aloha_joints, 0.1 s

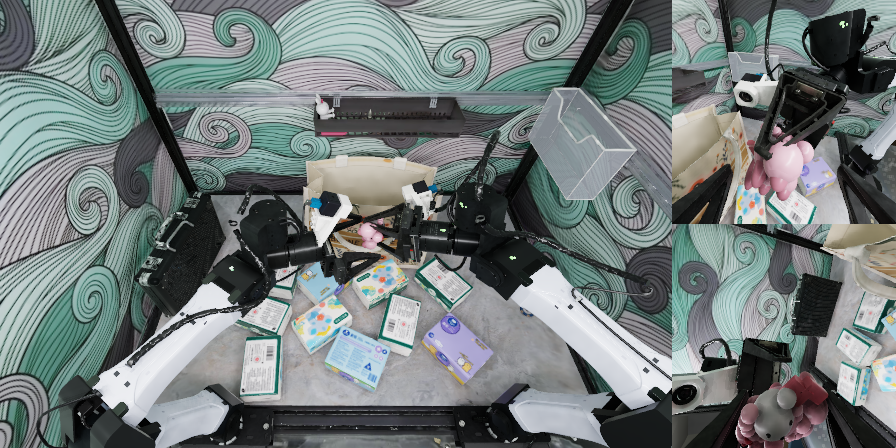R joints 33 74 72 -15 -39 69, 265 -7 392, 29 93 -21, 12 -25 -96, 65. L joints -32 67 62 -3 40 2, 245 12 395, 27 -96 -9, -96 -27 6, 94. Camera -125 66 880, 64 0 -77, 0 -100 0
[-0.566, 1.176, 1.091, -0.050, 0.705, 0.028, 1.00, 0.574, 1.286, 1.259, -0.259, -0.684, 1.209, 0.70]

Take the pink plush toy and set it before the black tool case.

[-0.597, 1.209, 1.105, 0.001, 0.652, -0.012, 1.00, 0.574, 1.286, 1.259, -0.261, -0.684, 1.209, 0.65]
